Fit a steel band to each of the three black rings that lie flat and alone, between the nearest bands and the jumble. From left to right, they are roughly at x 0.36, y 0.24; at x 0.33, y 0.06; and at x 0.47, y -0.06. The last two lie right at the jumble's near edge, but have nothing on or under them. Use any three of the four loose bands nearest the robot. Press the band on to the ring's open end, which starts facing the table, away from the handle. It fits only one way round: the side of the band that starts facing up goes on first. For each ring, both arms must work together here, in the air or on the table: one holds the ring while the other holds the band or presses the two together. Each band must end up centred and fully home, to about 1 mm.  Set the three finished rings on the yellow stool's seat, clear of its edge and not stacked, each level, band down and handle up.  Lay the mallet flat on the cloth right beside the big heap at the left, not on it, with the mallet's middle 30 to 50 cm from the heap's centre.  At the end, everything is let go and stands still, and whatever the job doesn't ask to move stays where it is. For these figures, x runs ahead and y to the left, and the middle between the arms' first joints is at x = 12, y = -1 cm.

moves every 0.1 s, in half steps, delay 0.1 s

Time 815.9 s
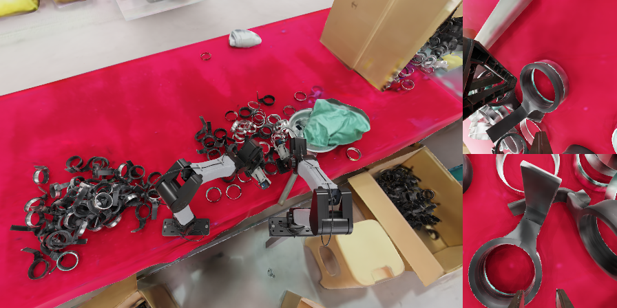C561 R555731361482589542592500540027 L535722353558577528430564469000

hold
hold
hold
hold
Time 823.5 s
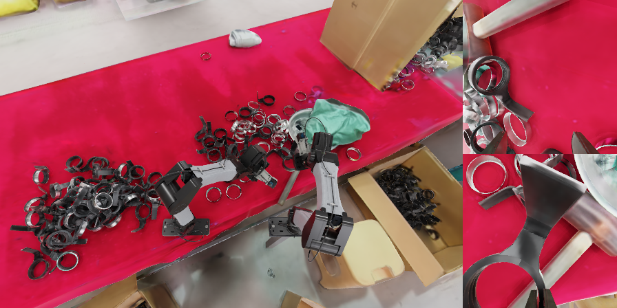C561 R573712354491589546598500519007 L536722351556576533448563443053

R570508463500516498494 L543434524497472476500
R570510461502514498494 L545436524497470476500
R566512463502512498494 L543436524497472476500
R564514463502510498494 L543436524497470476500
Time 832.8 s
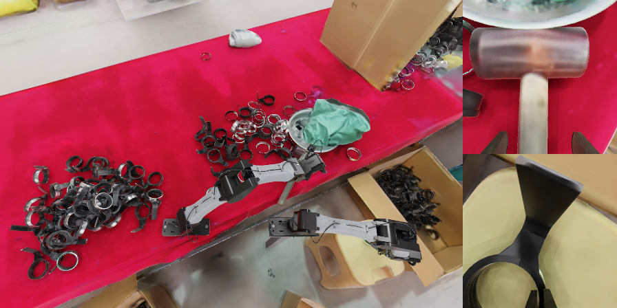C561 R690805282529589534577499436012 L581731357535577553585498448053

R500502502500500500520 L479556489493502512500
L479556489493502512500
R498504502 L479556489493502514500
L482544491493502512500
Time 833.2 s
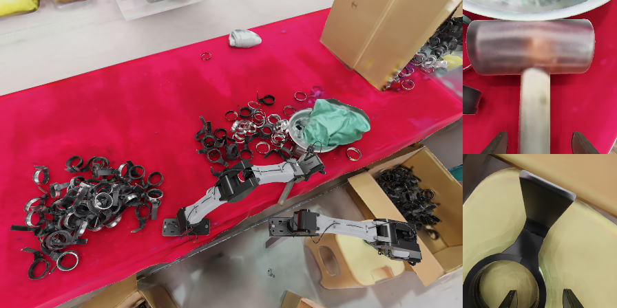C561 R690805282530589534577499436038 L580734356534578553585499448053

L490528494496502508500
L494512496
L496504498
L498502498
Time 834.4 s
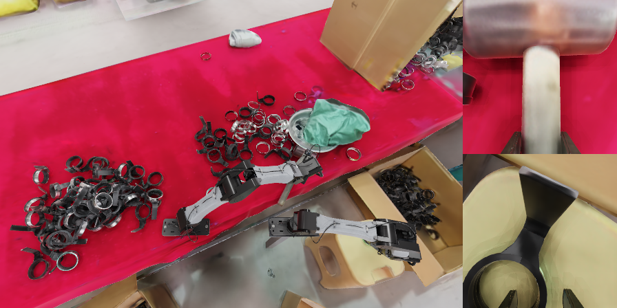C561 R690805282530589534577499436038 L579738355531581551585501447031

R508366506498494492500 L509498480500508500469
R487378517498490492500 L511494473500512500490
R464398530498484494500 L514490463500516500490
R446416541500482498500 L516488455500518500490
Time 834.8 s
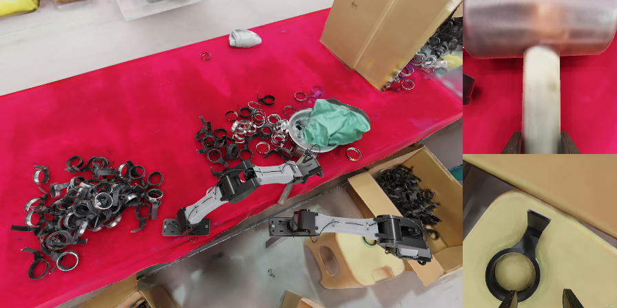C561 R690790282531589533577496436038 L579738355531580551584501446031

R444422547500478498500 L513478451500518498490
R443420549500476494500 L511470450500516498490
R445420549500476492500 L506460454500514496490
R443422551500476492500 L510444466500510494490
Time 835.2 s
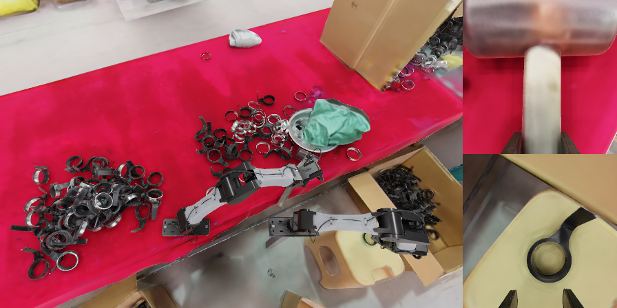C561 R679782288526590535582499443038 L579739351533580550582502443031

R443424551500476492500 L513428477501508490490
R443426551502476492500 L519412485503506488490
R443426549502476492500 L523390489503506486490
R439428551502476492500 L526368493505506484490
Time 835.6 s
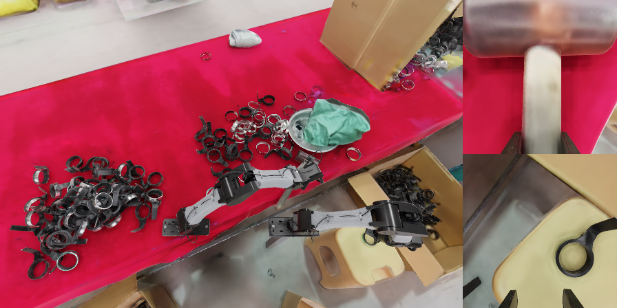C561 R669774295522590537587499451038 L578738347532582547581503441031

R435430551502476494500 L534350500507504480490
R454446538502482496500 L538356504509502474490
R477462523502488496500 L542362510514502471490
R463460526502488498500 L537342524514500471490
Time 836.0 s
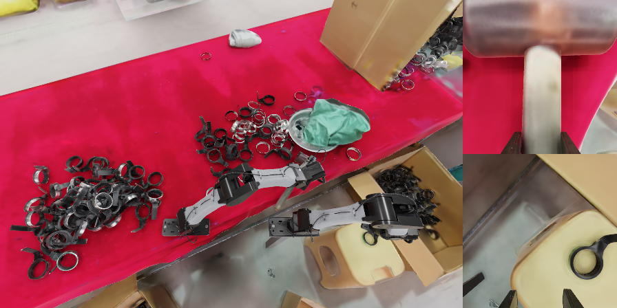C561 R662767301521590539591497459038 L577735345529586543579504439031

R463464524502488498500 L535342528516498471490
R473466523502490496500 L539346530516496467490
R487474513502492496500 L535360528516496467490
R463464524502488498500 L526340535516496469490
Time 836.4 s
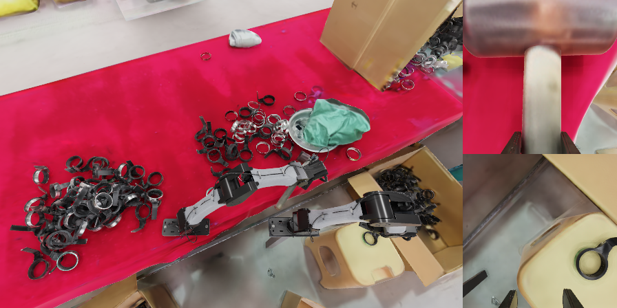C561 R659765302519590540592497461038 L578732344529586542578504437031

R465464524504488498500 L526340533516496471490
R475466523502490496500 L528342535518496469490
R485474513502492496500 L528354535518494467490
R483480511502494498500 L524364531518494469490
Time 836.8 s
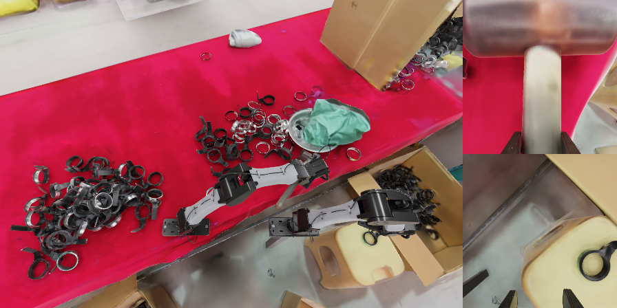C561 R656763304519590540593497463038 L578729345530586541577504436031

R463466524502488498500 L520338539518494469490
R465466524502490498500 L520338541516494469490
R479472519502492496500 L520350537516494471490
R467470522502490498500 L500354540515492475490
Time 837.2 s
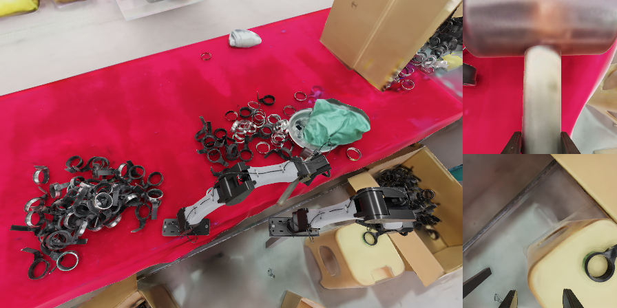C561 R653760306517590541594497466038 L580724347532585543578502437031

R442462533502486500500 L480356543513492479490
R434448543502480498500 L469348551513490481490
R456460532502484496500 L482352545513492477490
R454464530502486498500 L470362541515488475490
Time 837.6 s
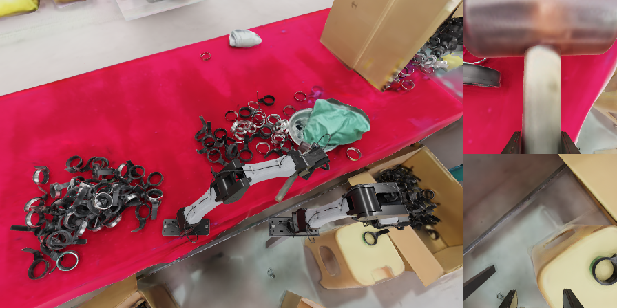C561 R646755311515589542596497472038 L575717351530585544579503439031

R440464535502484502500 L454378532513486477490
R428456542502482502500 L433392527513484481490
R432450545502482498500 L416414532511480485490
R430452542502482498500 L408430533511478487490
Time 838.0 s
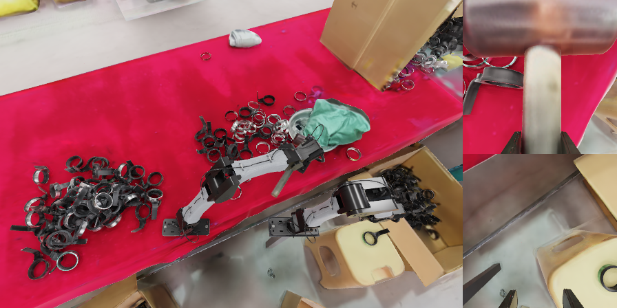C561 R638749316511590543598498480038 L568708354532583546582501442031

R428456540502482500500 L408438531511476489490
R428458538502484502500 L408440529511476489490
R428458538502484502500 L408438527511474489490
R428458538502486502500 L408438529511474487490
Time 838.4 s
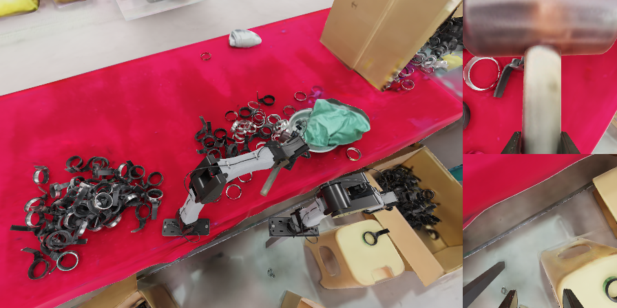C561 R627741323507589544600497491038 L553707357527584548586502449031

R428460538502486502500 L408440531513474487490
R426462536502488504500 L406444531513474489490
R426464534500488504500 L408448529512474491490
R424466532500488504500 L408450527512474491490
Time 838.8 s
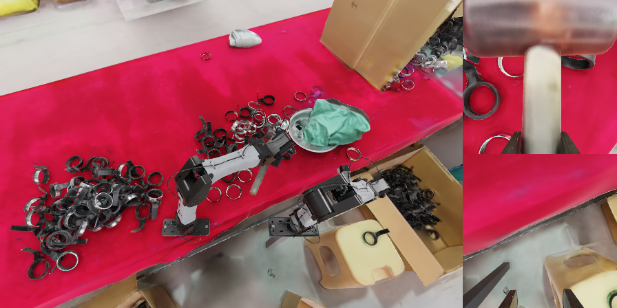C561 R616734331502589546600497502038 L539705359523584550590501457031

R424470528500488504500 L406454527512474491490
R425474524498490504500 L406456527512474491490
R423476522496490504500 L406458527512474493490
R421478522496490504500 L406460527512476493490
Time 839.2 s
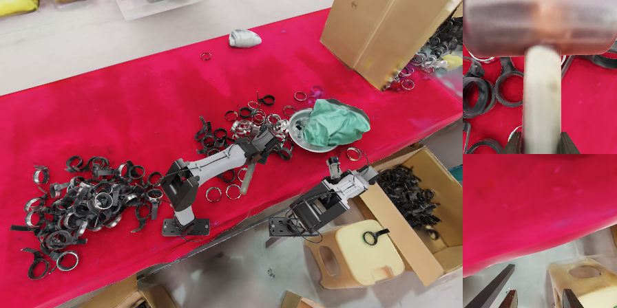C561 R604727337497588547599497512038 L524704362517584552594501466031

R423480518496490504500 L409462525512476493490
R421484516496490504488 L407466525512476495490
R421486514496492504488 L409468523512478495490
R421486512494492504494 L409470523512480495490
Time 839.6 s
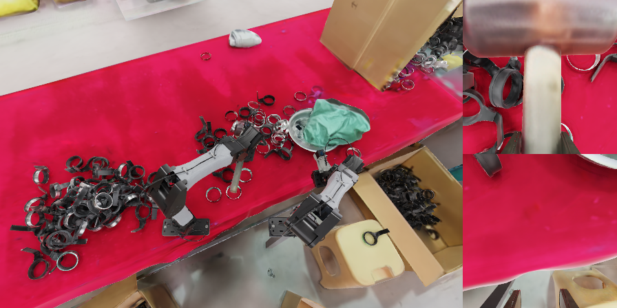C561 R591722343491588547597497523029 L510704364512584554597501477031

R421492508494492504500 L411472522512482497490
R421492508494492504500 L413474522512482497490
R423492508494494502500 L415478520510484497490
R424494506494494502500 L415480518510484497490
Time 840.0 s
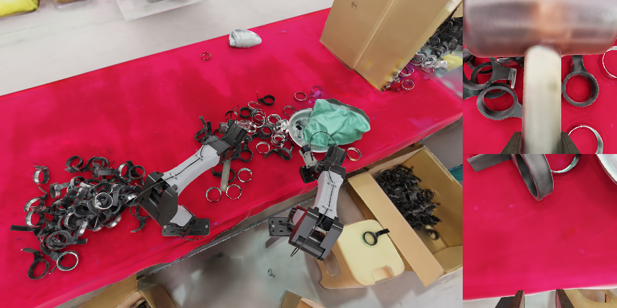C561 R576719347485588545594498535026 L495704367505583556599502488031

R426494504494496500500 L413482518510484497490
R430494506496496500500 L417482518510486497490
R431494509498496498500 L417482518510486499490
R431494513500496498500 L417484518510488499490
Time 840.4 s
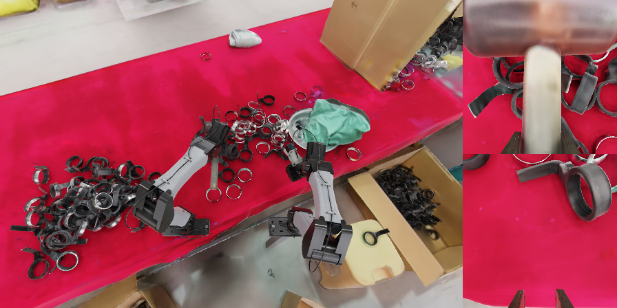C561 R561719348479589540590501544026 L480705369500583556600501499031

R431492515502496498500 L417486516508488498490
R431494515500496498500 L417486516508488498490
R429494516500496498500 L419486516510488499490
R429490518502496498500 L421488516510488499490
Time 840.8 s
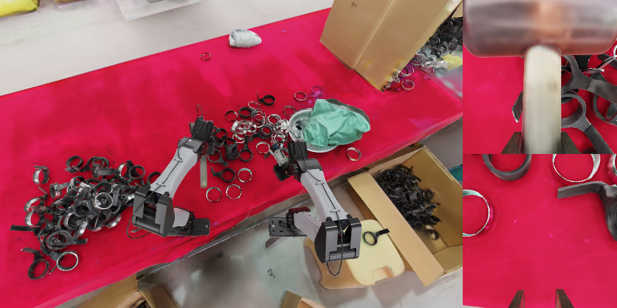C561 R547719348476590537585501553026 L465706372494583555600501508031

R429486522504494498500 L421488516510488499490
R427486522506494498500 L421488516510490499490
R427486522506494498500 L423488516510490499490
R425488522506494498500 L421488516508490500490
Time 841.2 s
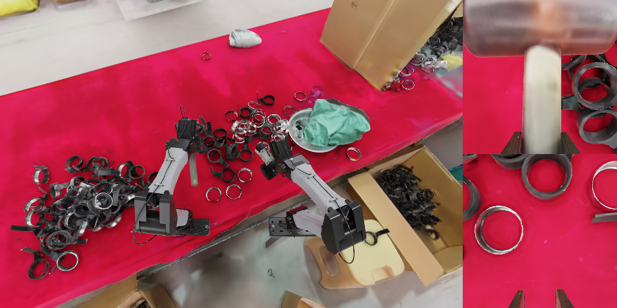C561 R533720349472590534579502561026 L451708374489583555598501518031

R423486524506492498500 L423490518508490500490
R423486524506492498500 L423494520506490500490
R423494524506492498500 L425508520506490500490
R423502524506492500500 L427518522504490498490
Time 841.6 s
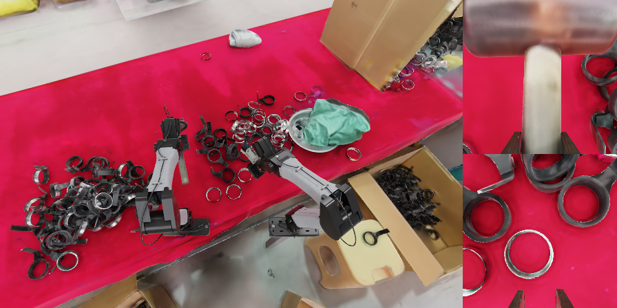C561 R519720351469590531573501568026 L437708375484582555596501527031

R423508524504492500500 L427522522506492498490
R433522525504494498500 L443544515504494498490
R443532525506496500500 L459560510502498500490
R455538524504496498500 L476566507500500498490
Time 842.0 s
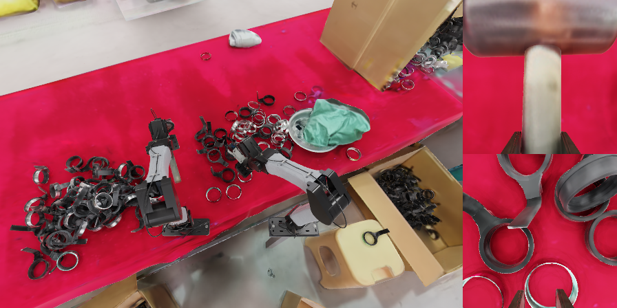C561 R507724353466589529568501573026 L424714378479581555594501535031

R471528517 L486548505
R483520513 L492536506
R487508515506502500500 L497528510506502500490
R489508515506502500500 L497528510506502498490
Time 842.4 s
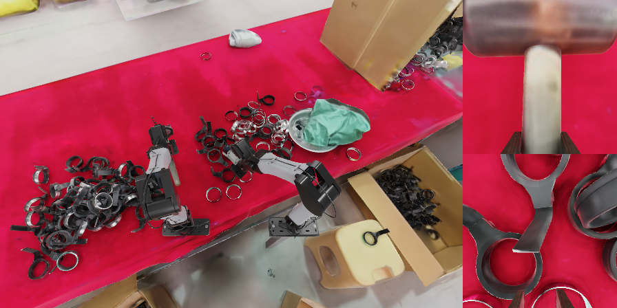C561 R502729355466590528566502575026 L422724378479582554594501535031

R493510512 L500528504
R498512508 L500522504
R498512506 L500514506
R498512506 L498510508
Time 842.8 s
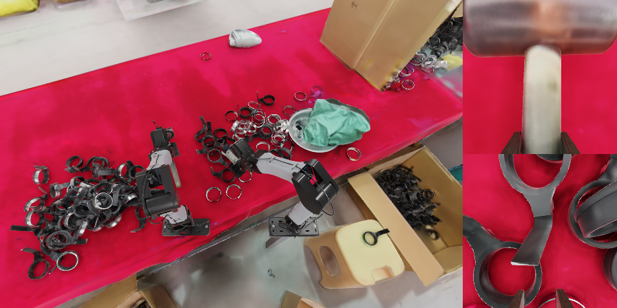C561 R501730356465589529566501575026 L422729378479582553594501535031

R500514504 L498512506
R502514504 L498514506
R502514504 L498512506
R504512502 L498504506
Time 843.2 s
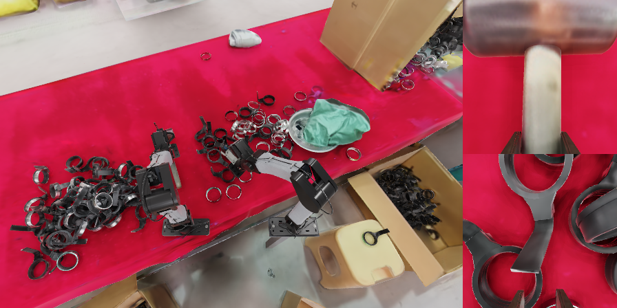C561 R500731357465589530566501575026 L422732378479582554594501535031

R504512502 L498498506
R504510500 L498494508
R504510500 L498494508
R506510500 L498494508
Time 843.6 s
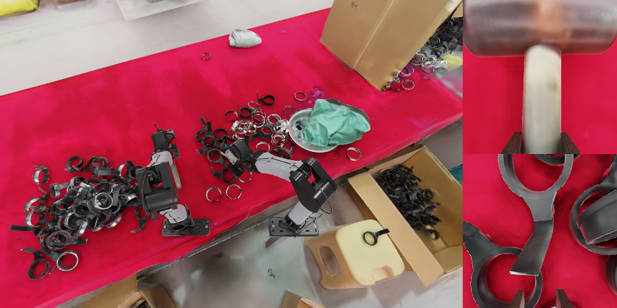C561 R500732357465589529566501575026 L422733378480582554594501535031

R506510502 L500496506
R506510500 L502498504
R506508498 L502498502
R504504498
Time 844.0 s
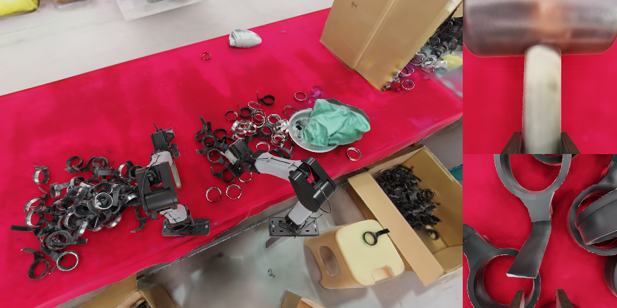C561 R500732357466589530567500574026 L421732378480581555594500535031

hold
hold
hold
R498512498 L500508500
R494524496 L500518500
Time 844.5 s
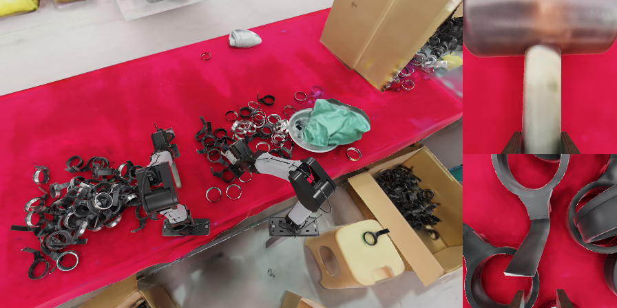C561 R500733357466589531567500574026 L421732379480581555594499534031

R494532496 L500526498
R494534494 L500532496
R496520498 L500532496
R500508498 L500530498
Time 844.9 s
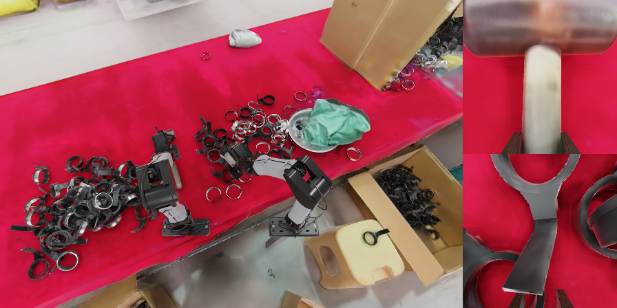C561 R499738356466589530567500575026 L421736379480580556594499534031

L500522496
L500516496
L500510494
L500510494
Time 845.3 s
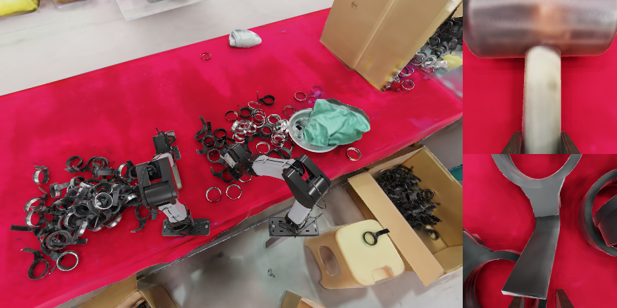C561 R499738356467589530567500574026 L421738379480580556594499534031

L500510494498498500524
L500510494498498500524
L500510494496498500519
L503516486492498500500
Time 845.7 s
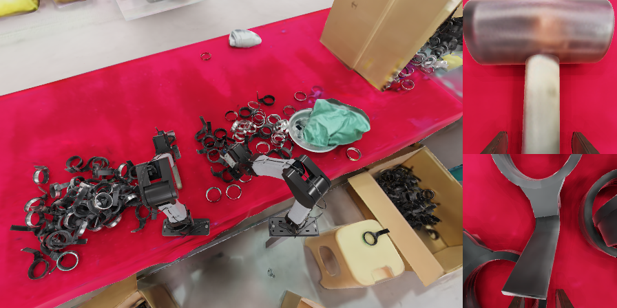C561 R499738356467589530567500574026 L421737380480579558594499534053

L503516488492498500500
L503512490494500498500
L498496506500498500500
L493478522506500502500
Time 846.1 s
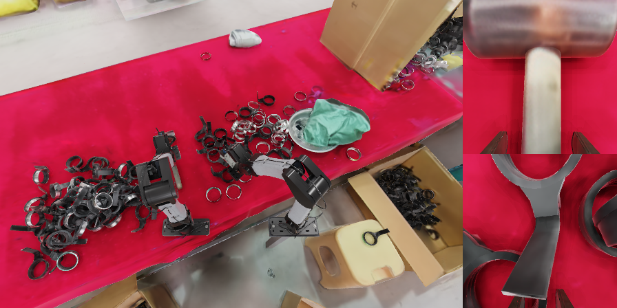C561 R499738356467589530567500574026 L421738379480580557594499534053

L493452526508500502500
L493432528508500502500
L490428532512500505500
L490414534518500507500
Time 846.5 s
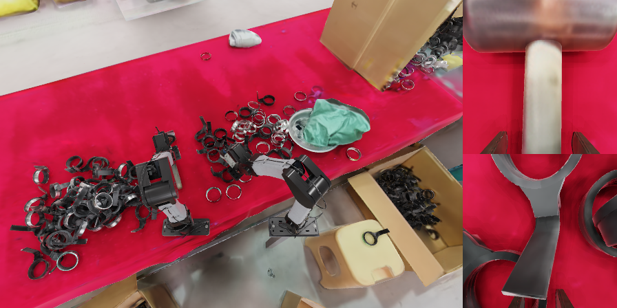C561 R499738356467589530567500574026 L422737379481582554594499534053

L491416528516500505500
L491416526514498505500
L493418528516500505500
L493430526516500505500
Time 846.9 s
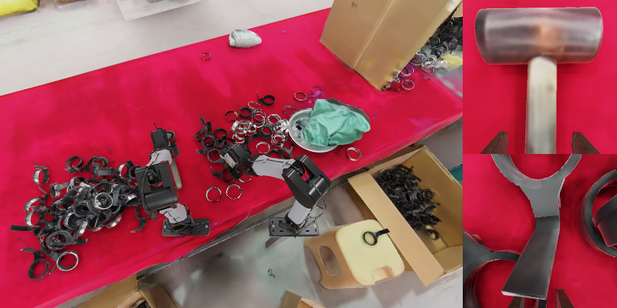C561 R499738356467589530567500574026 L421731379481582554594499534053

L493436524516500505500
L493440522514500505500
L493436524514500505500
L493432524514500505500
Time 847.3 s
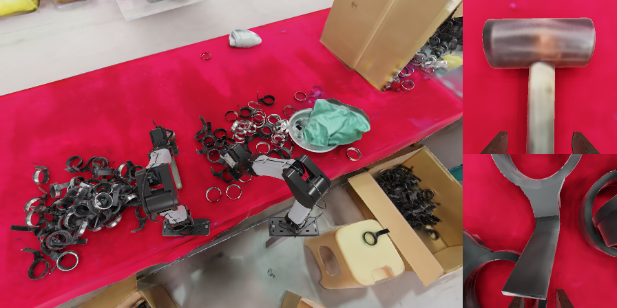C561 R499738356467589530567500574026 L421728379481582554594499534053

L493432524514500505500
L493436524516500505500
L493444524516500505500
L495450522514500505500
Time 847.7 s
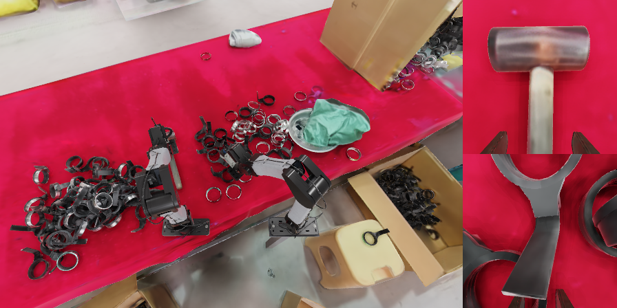C561 R499738356467589530567500574026 L421725380481581555594499534053

L495452522514500505500
L493452522514500505500
L493452522514498505500
L495458518512500505500
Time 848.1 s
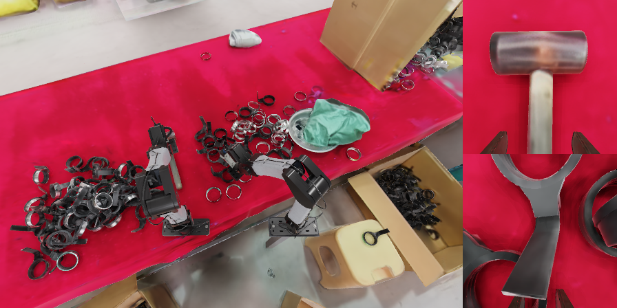C561 R499738356467589530567500574026 L421723381480580557594499534053

L495476510506500502500
L498492504
hold
hold
